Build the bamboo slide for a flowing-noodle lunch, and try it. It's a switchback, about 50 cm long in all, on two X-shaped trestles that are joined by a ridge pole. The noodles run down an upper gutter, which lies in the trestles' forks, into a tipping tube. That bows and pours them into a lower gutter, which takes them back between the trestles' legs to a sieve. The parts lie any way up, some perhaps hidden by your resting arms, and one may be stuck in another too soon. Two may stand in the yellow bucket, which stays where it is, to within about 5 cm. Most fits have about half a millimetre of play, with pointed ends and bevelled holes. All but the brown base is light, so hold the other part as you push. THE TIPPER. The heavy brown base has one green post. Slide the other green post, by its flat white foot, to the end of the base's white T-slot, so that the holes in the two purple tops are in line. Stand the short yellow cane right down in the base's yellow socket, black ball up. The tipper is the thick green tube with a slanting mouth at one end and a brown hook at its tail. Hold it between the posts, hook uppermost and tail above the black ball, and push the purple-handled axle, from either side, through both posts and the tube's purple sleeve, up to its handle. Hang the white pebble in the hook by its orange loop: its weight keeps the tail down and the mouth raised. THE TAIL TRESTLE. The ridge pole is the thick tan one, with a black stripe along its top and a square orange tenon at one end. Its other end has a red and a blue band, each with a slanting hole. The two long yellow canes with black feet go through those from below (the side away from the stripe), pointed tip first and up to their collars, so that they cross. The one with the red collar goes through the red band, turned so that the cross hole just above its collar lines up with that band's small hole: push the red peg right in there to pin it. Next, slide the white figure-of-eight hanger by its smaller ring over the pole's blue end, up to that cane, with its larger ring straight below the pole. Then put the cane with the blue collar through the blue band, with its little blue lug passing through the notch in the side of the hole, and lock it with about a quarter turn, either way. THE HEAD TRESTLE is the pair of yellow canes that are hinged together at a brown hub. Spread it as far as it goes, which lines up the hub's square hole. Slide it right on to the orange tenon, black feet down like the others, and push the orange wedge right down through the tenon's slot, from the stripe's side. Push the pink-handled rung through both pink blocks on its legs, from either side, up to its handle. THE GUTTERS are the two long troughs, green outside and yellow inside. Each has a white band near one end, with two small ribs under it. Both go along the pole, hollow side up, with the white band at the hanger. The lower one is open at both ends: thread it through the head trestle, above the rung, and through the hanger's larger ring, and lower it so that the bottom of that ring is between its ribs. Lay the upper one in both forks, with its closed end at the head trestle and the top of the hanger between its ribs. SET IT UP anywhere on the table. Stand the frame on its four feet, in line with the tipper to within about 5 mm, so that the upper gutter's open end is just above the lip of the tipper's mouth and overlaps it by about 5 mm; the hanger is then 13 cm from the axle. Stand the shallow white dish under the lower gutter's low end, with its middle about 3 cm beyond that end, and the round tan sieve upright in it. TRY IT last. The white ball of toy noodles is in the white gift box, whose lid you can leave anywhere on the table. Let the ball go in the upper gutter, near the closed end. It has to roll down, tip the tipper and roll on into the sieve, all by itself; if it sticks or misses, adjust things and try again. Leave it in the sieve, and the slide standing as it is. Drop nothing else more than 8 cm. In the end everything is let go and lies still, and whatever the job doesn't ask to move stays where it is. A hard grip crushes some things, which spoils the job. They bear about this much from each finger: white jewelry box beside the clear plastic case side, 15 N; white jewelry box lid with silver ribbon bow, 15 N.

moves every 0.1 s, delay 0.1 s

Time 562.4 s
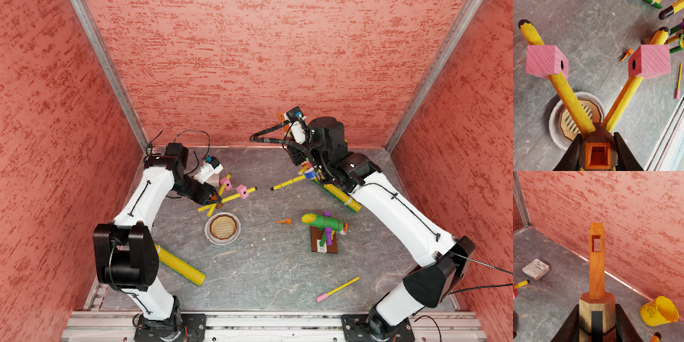C551 R524629391466535587585471544028 L468678366560579515569460440030

R486495489531518496490 L517464514487483489490
R492492481531519500490 L520464511486484489490
R502483486526516503490 L516472507489489491490
R516480489523517506490 L517473507489489491490
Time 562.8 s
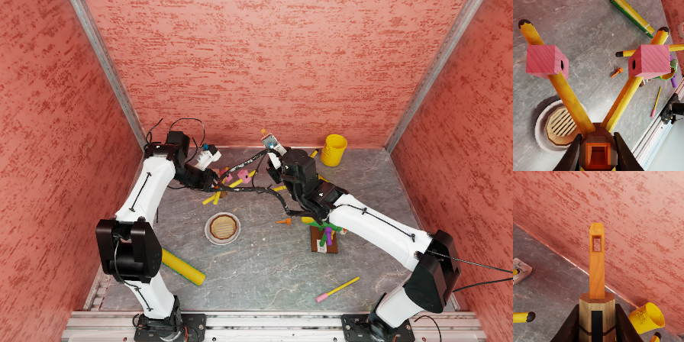C551 R515640386477521595582452530028 L472669371563576516574448458030

R526480490523519507490 L517472507487488491490
R524498486518518503490 L520468508487487491490
R514512483513515499490 L521465507487487490490
R506508485509510499490 L516472503489490492490
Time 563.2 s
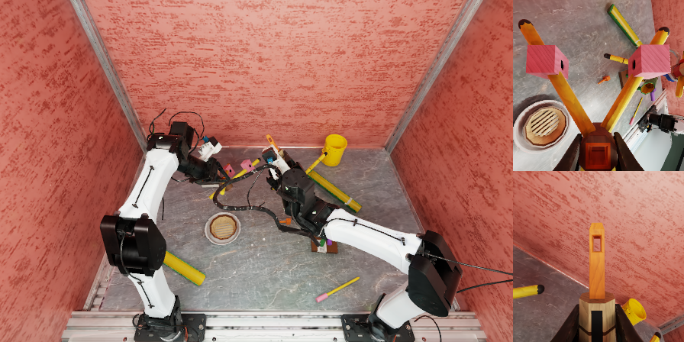C551 R519642383490506599584447512028 L476663373566574515575439474030

R500512485507507497490 L514476502489491492490
R497522484504506495490 L514478502489491493490
R494527484502505494490 L513480502491493494490
R492534483500504491490 L514479502492493494490
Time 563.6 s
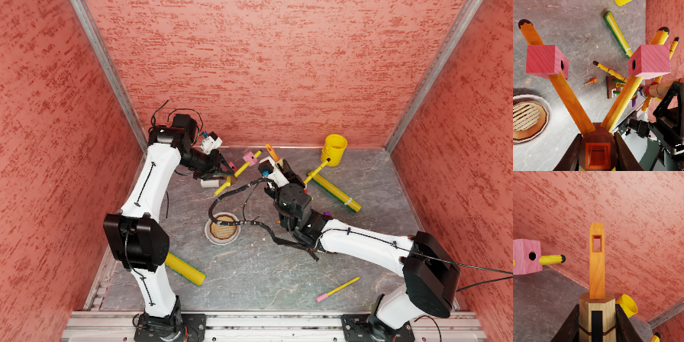C551 R519646377494502600581442506028 L480657373568572513573433489030

R492535483500504490490 L514478502492493493490
R493531484500503491490 L513481501493494494490
R493527485500503493490 L512484501494495495490
R493523487501502494490 L510486500495496495490
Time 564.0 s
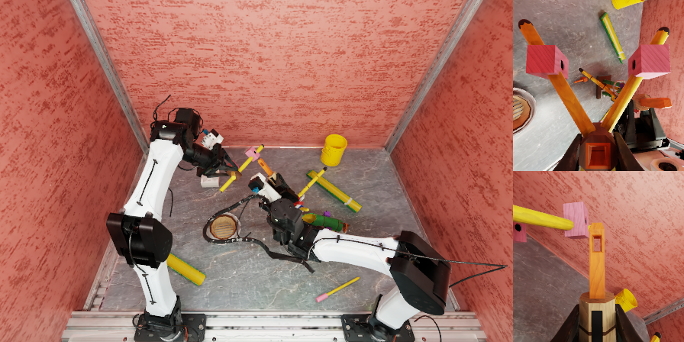C551 R515655372494504600574433507028 L483652373570570512571429501030

R494521487501502495490 L510487501496497496490
R496517490501502496490 L508488502499498496490
R497515490501502496490 L509490502500499496490
R497512490501502497490 L508491501500499497490
